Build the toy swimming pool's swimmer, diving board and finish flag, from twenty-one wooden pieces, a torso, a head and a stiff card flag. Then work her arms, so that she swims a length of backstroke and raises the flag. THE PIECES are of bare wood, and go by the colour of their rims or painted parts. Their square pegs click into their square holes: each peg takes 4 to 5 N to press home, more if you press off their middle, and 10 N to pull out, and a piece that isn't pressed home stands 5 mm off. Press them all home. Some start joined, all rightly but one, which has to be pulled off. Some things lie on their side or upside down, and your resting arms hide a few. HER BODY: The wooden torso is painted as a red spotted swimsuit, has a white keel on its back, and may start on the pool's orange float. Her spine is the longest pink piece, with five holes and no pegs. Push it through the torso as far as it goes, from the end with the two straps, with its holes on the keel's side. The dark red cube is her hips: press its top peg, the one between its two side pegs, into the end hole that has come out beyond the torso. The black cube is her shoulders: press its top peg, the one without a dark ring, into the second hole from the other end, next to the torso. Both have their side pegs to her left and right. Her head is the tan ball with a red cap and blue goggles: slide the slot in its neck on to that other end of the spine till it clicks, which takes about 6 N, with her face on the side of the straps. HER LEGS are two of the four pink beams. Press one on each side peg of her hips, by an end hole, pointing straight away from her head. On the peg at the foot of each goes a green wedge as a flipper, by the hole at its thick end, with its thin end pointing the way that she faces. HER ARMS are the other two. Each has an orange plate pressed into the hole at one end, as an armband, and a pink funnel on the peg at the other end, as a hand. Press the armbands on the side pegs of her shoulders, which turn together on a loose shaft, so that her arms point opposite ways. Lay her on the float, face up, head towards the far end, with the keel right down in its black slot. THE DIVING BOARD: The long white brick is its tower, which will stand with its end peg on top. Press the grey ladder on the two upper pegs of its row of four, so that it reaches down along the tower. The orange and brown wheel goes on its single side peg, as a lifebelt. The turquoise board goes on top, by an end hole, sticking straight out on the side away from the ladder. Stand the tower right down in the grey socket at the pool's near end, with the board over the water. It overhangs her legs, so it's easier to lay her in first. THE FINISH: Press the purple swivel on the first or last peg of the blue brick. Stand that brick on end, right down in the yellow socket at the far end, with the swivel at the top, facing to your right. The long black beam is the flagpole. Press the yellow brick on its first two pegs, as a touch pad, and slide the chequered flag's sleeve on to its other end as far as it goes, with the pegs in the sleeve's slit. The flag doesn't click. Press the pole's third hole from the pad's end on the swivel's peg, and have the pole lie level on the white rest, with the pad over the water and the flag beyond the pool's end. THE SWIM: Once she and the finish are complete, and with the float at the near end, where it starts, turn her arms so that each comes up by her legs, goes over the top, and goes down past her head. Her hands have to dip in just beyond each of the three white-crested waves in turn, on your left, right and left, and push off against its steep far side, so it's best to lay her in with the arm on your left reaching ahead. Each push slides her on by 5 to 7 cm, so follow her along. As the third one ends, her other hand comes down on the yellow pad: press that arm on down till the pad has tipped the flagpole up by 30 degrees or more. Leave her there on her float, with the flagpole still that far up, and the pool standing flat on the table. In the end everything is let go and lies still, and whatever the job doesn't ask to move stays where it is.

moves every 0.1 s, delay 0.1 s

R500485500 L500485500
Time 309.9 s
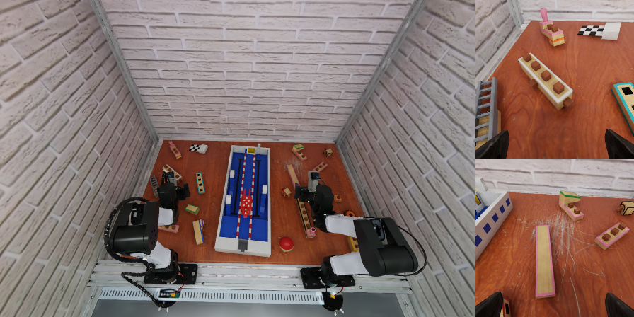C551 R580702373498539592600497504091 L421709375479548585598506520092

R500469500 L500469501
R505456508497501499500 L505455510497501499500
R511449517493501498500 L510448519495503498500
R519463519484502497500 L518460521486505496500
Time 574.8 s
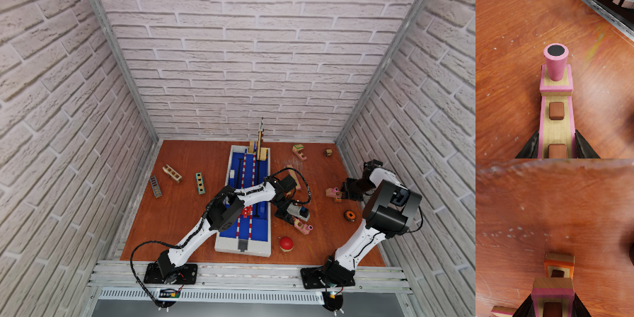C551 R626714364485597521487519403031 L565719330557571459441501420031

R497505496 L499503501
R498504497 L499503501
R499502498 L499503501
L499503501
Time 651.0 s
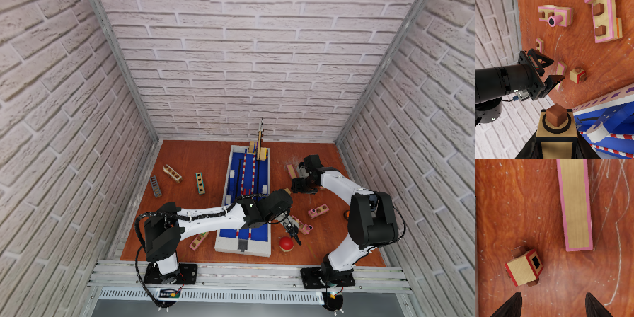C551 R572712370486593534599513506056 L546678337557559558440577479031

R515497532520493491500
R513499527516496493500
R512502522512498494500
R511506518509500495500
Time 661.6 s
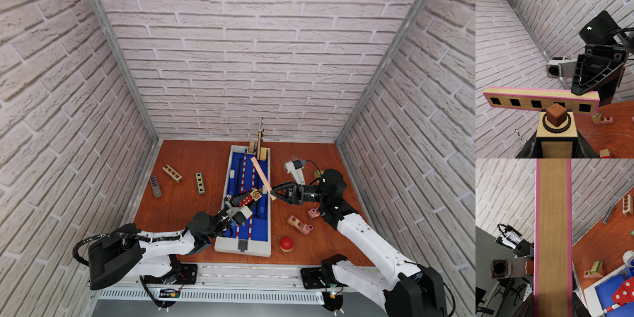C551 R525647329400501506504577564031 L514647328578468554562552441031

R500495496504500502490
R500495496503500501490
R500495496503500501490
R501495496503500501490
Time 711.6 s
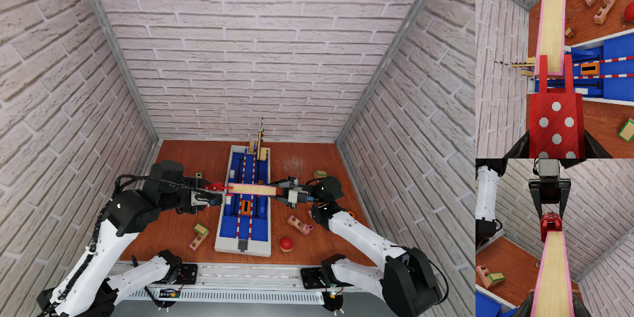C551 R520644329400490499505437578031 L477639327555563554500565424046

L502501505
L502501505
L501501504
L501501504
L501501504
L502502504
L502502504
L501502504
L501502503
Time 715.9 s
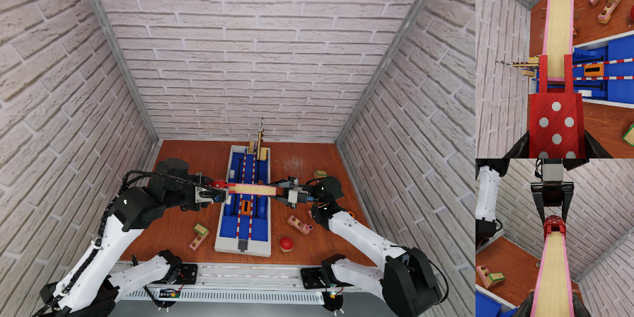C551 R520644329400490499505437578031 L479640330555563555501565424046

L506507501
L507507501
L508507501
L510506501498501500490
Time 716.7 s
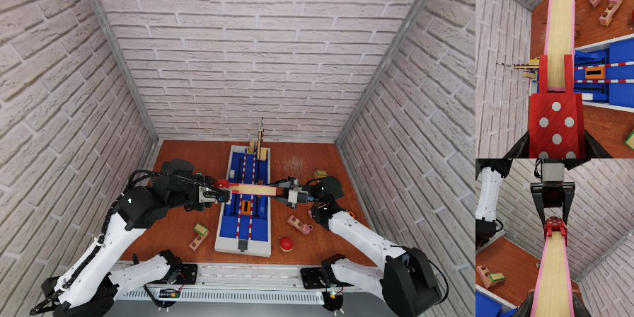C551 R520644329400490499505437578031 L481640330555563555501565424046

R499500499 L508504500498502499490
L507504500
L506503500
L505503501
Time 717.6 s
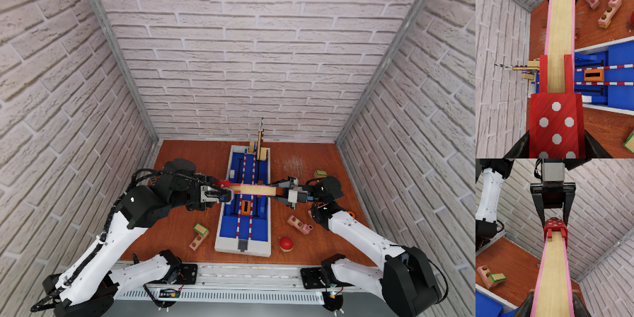C551 R520644329400490498505438578031 L483640330555563554501565424046

R500503494500496499490 L505494507502501498490
R499503492500495499490 L505492507503501498490
R499504491500495499490 L505490507503501497490
R499504490500495499490 L505489507504500497490
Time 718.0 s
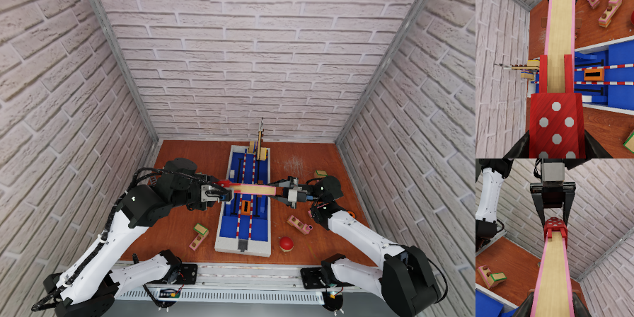C551 R520645329400490499505439579031 L483641330555564554501564423046

R499504489500495498490 L505489507504501497490
R499504489500494498490 L505489507504501497490
R499504489500495499490 L506489507504501498490
R499504490500495499490 L507489507504502499490
R499503491500495499490 L507489506503503501490
R499503491501496499490 L507490506503503502490
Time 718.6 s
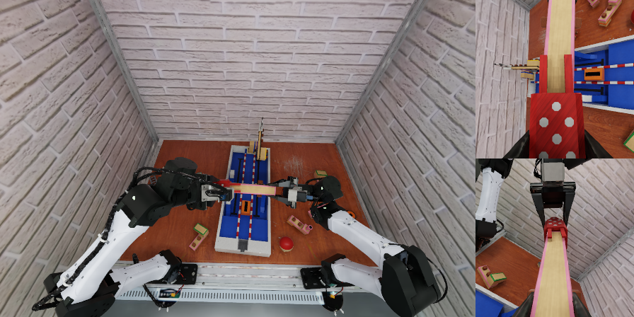C551 R520644330400490499505439579031 L483640330554565554500564423046

R499502492501496499490 L507492505502503503490
R499502493501496499490 L507493504502503503490
R500501494501497499490 L506495502502504502490
R500500495501498500490 L506497500501504501490
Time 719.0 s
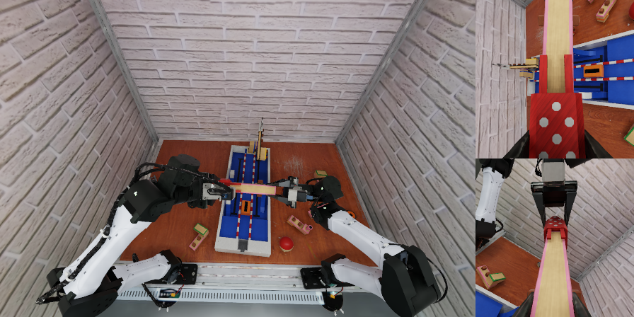C551 R520644330400490499506439579031 L483640331552567553496564423046

R500499497501499500490 L506499499500504500490
R500498498502500500490 L505500498499503500490
R500498498 L505500498499503500490
R500498497 L505500498499503500490
R500498497 L505500498499503500490
R500498497 L505500498499503500490
R500498498 L505500498499503500490
R500498497 L505500498500503500490
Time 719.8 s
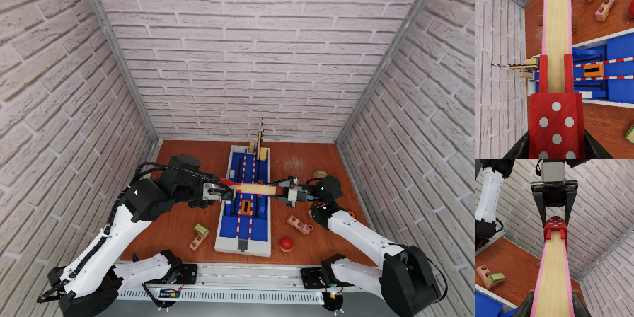C551 R520644330400490499505439579031 L483640331552568553495564423046

R500498497 L505500498500503499490
R500498498 L505499498
R500497498 L505499498500503499490
R500497498 L505499498
R500497498 L505499498
R500497498 L505499498
R500497498 L505499498
R500497498 L505499499
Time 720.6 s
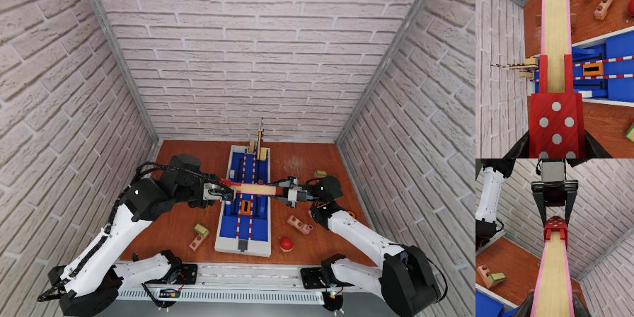C551 R520645330400490499505439579031 L483640331551568553494564423046

R500497498 L505499499
R500498498 L504499499
R500497498 L504499499
R500497498 L504499498
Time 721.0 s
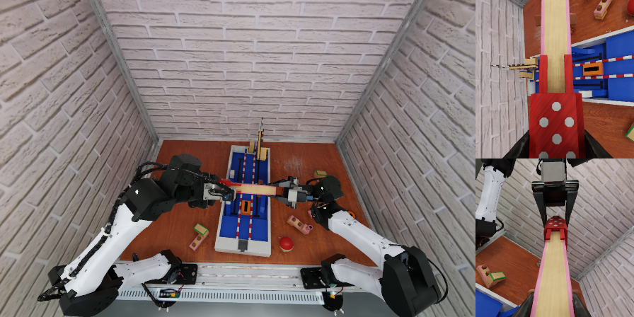C551 R520645330400491499505438578031 L483640331551568553493564424046

R500497498 L504499499
R500497498 L504499499
R500498498 L504499499
R500498499 L504499499
R500498499 L504499499
R500498499 L504499499
R500498499 L504499499
R500498499 L501499499
R500498499 L499499499
R500498499 L496499499499501499490
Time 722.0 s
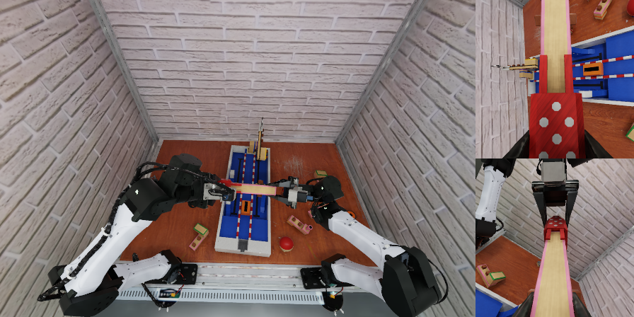C551 R520645330400491499505438578031 L483640331552568552493564424046

R500498499 L494499499
R500498500 L492499499500499500490
L489499500
L489499500
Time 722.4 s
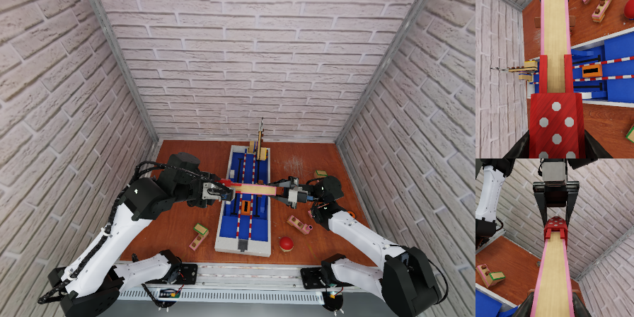C551 R520644329400491499505438578031 L483640331554568551492564423046

L490499499
L488499497501497500490
L486500495500496498490
L486501495500496498490
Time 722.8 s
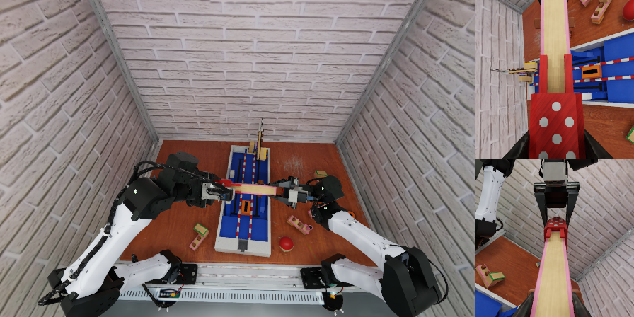C551 R520644329400490498505436577031 L483639330556566550492564423046

R500501502 L485503496500495498490
R500504503497502500490 L484505497500494497490
R500504504497502500490 L484505497499493497490
R500504504497502500490 L484505497499493498490
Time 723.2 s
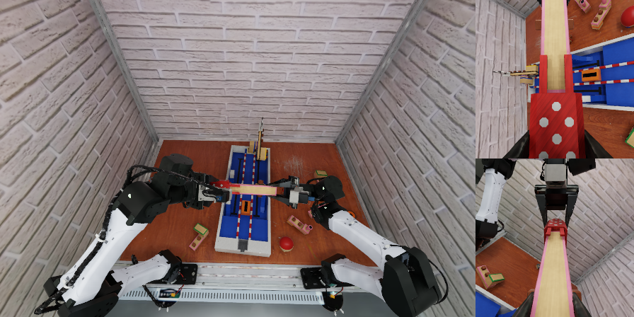C551 R520643328401490497504436576031 L481639329559564550495564423046

R500504504497503500490 L487505499499494499490
R500505505497503499490 L488506500499494500490
R500506505497503499490 L489506501499494501490
R500506505497503499490 L489506501499494501490
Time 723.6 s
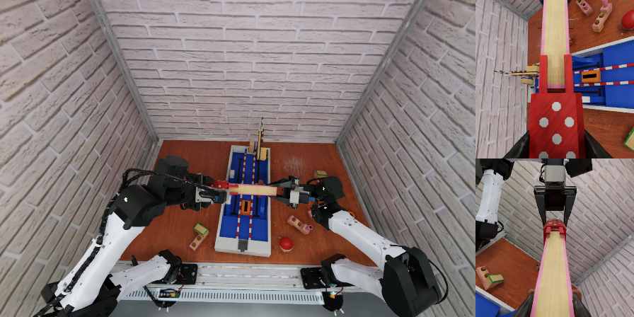C551 R520642328401490496504435576031 L481639328560563550497564423046

R500506505497503499490 L489505501499494501490
R500506505497503499490 L489505501499494501490
R501506505497503499490 L489505501499494501490
R500505505497503499490 L489505501499494501490
R500505505497503500490 L489505501499494501490
R501504505497503500490 L490504500499495501490
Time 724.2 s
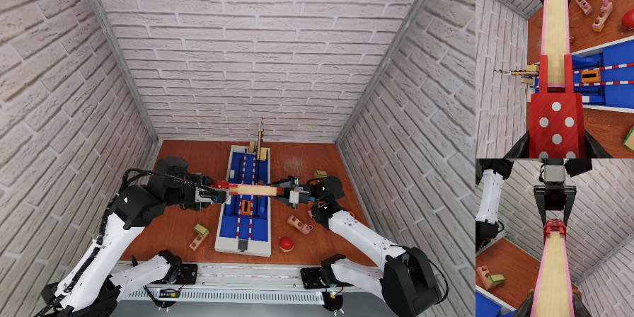C551 R520643328401490497504436577031 L480639328559563551498564423046

R501504505498503500490 L492503501500496502490
R501504504498502500490 L494504501500497502490
R501504503 L496506502499497503490
R501504502 L496507503499497503490
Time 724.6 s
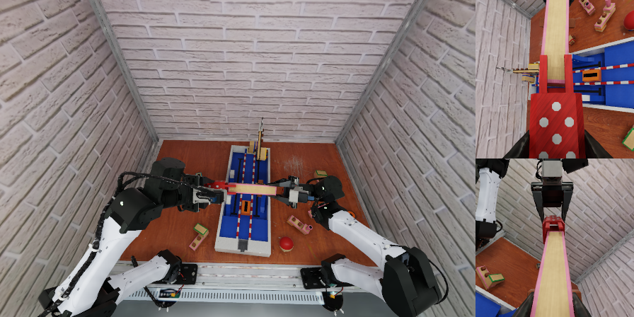C551 R520643329401490498505437577031 L479638328559561552500564424046

R501503502 L496507503499497503490
R501504502 L495507504499497504490
R501504502 L496507504499497504490
R501504502 L496506504499497504490
R500503502 L496506504499497504490
R500504502 L495506504499497504490
R500503502 L495506504499497504490
R501504502 L495507504499497504490
R501503502 L496506504499497504490
R501503502 L496506504499497504490
R500503501 L496506504499497504490
R500503501 L495505503500496504490
R500503501 L495504502501496505490
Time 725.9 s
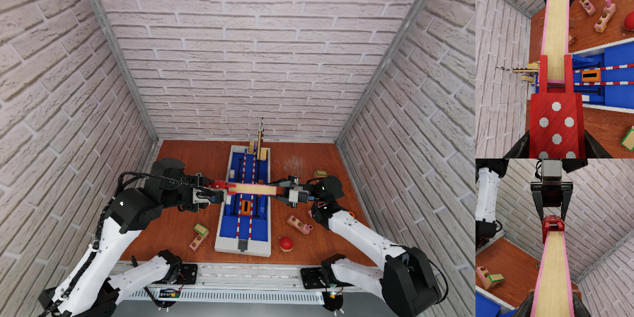C551 R520643329401490498505437577031 L479638328559562552501564423046

R501503502 L495503501500496505490
R501503502 L495503502500497504490
R501503501 L494503502500497503490
R500503501 L495502502500497503490
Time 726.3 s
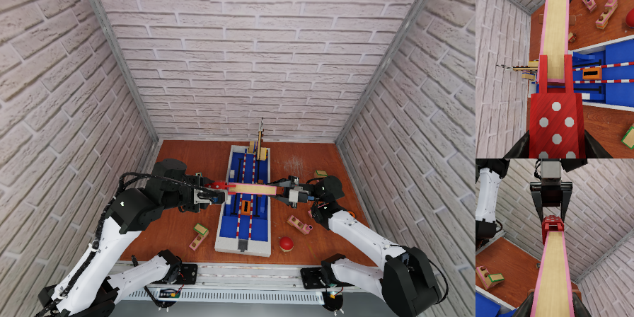C551 R520643329401490498505437577031 L479639328557562553501565424046

R500503501 L496502501500498503490
R501504501 L496502501500498503490
R501503502 L496502501499498503490
R501503501 L496502501499498503490
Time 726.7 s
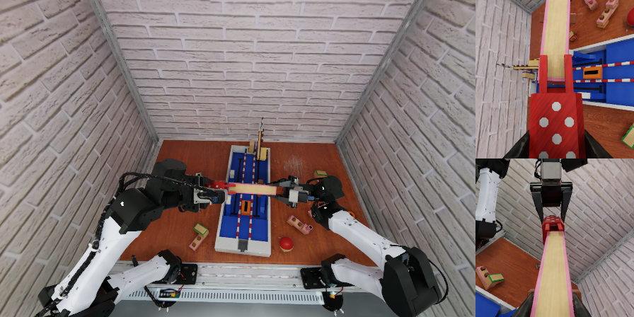C551 R520643329401490498505437577031 L479639328557563554501565424046

R500503501 L496502501499498503490
R500503501 L496502501500498503490
R501503501 L496501501
R501503501 L497501500
R501503501 L497501500
R500503501 L498501500
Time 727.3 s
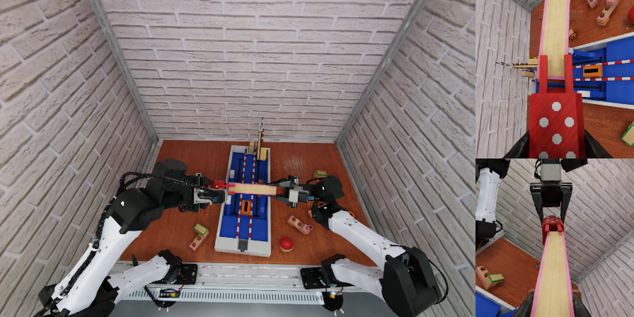C551 R520643329401490498505437577031 L479639328556563554501565424046

R500503501 L497501500
R500503501 L497501500
R501503501 L497501500
R501503501 L497501500
R500503501 L497501500
R500503501 L498500500
R500503501
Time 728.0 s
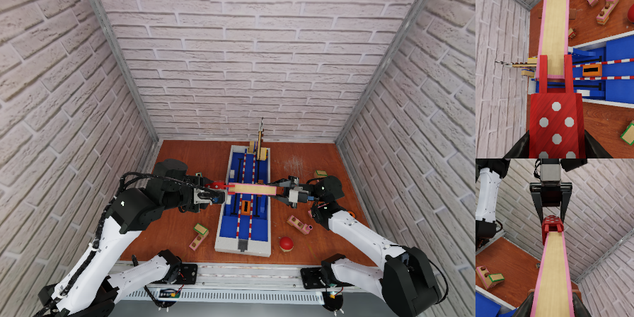C551 R520643329401490498505437577031 L478639328555564554501565424046

R500503501
R500502501
R501502501
R501502501
R500502501
R500502500
R500502500
R501502501
R501502501
R500502501
R500502500
R500502500
R501502501
R501502501
R501502501
R500502500
R500502500
R500502500
R500502501
R501502501 L501501501
R501502501 L503502502
R500502500 L503502502
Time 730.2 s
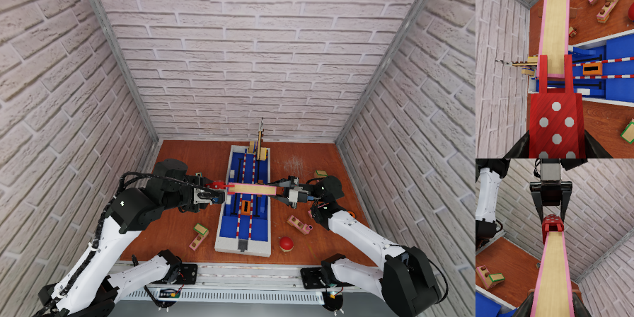C551 R520643329401490498505437578031 L478639328554564555500565424046

L502502502
L501501503
L501501502
L501501502
L501501502
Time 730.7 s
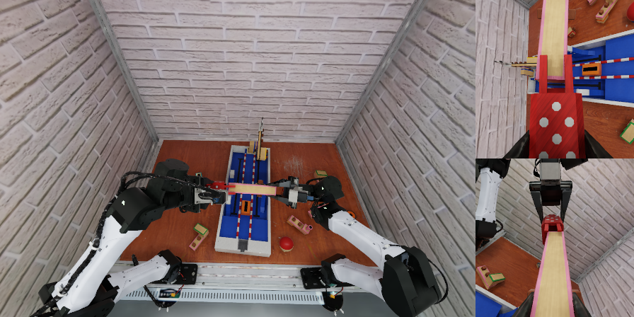C551 R520644329401490499505438578031 L478640328554564554500564424046

L501501503
L501501502
L501501502
L501501502
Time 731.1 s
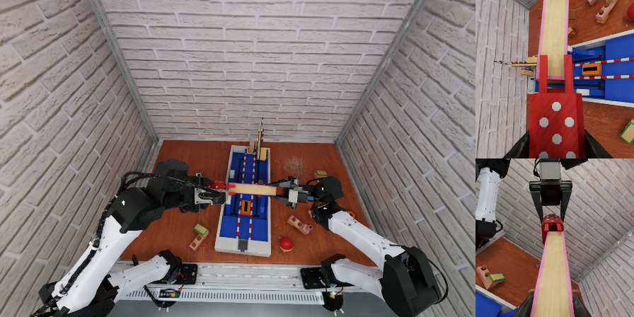C551 R520644329401490499505437578031 L478640328554564554500564424046

L501501502
L501501502
L501501502
L501501502
L500502501
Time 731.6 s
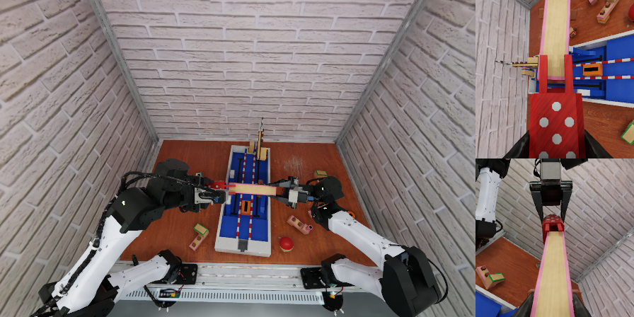C551 R520644329401490499505437578031 L479639328554564555501565424046

hold
hold
hold
hold
L500501501499500500490
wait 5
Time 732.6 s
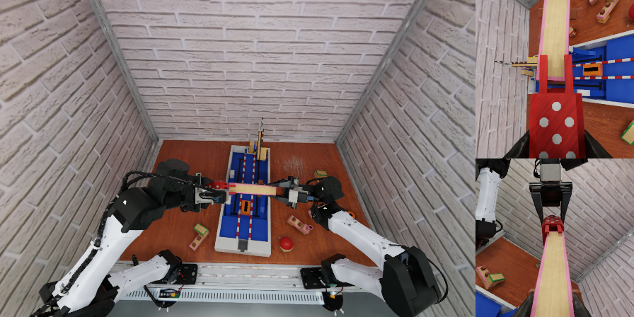C551 R520644329401490499505437578031 L479640329554564554500564424046

hold
hold
L500498499
hold
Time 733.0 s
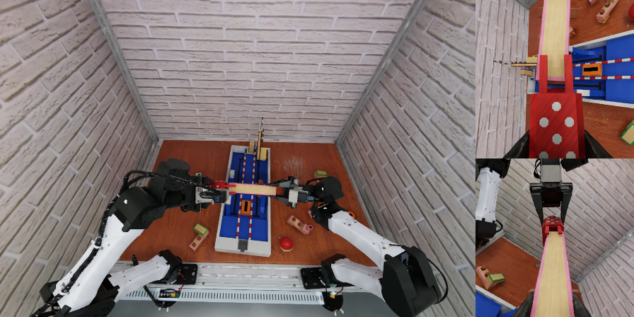C551 R520644329401490499505437578031 L479640329554564554500564423046

hold
L500498499
L500498499
L500498499
L499498499
L499498499
L500498499
L499498499
L499498499
L500498499
L499498499
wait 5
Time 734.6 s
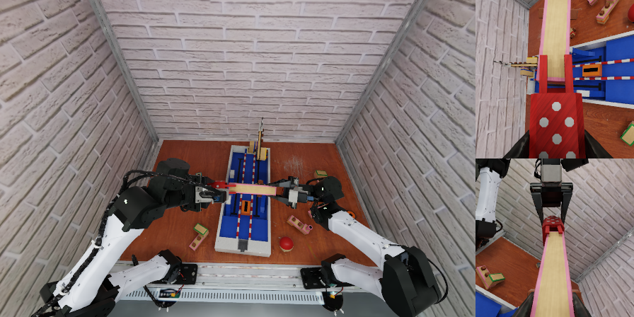C551 R520644329401490499505437578031 L479640329555564554501564423046

hold
hold
hold
hold
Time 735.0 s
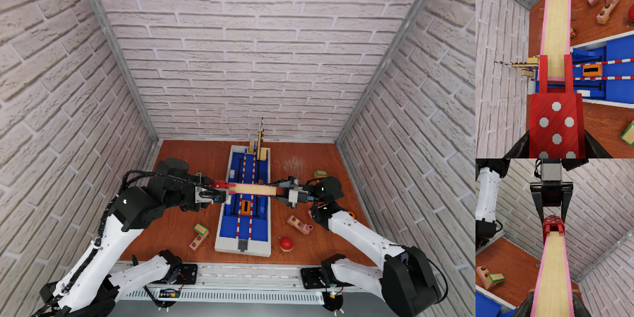C551 R520644329401490499505437578031 L479640329555564554500564423046

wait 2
L501501501
L502502503
L503503504
L504504504
L506504504
L507504504
L509504505
L510504505
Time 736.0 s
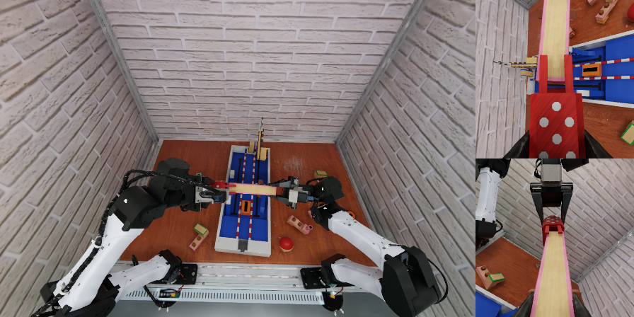C551 R520644329401490499505437578031 L480640329555565553499564423046

L509503505
L509502505500499499490
L508501505
R499500500 L508501505
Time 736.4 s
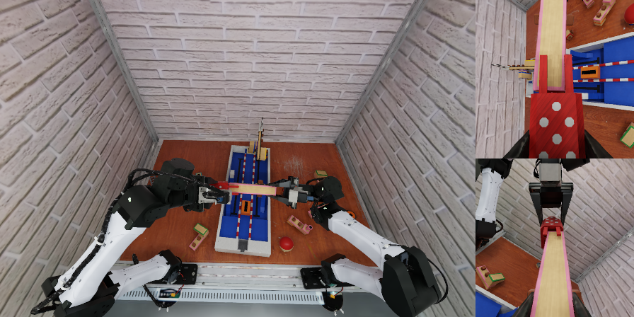C551 R520644329401490499505437578031 L482641328555565552498563422046

R499500500 L507500505
R500500500 L505499505501498498490
L505499505
L505499505
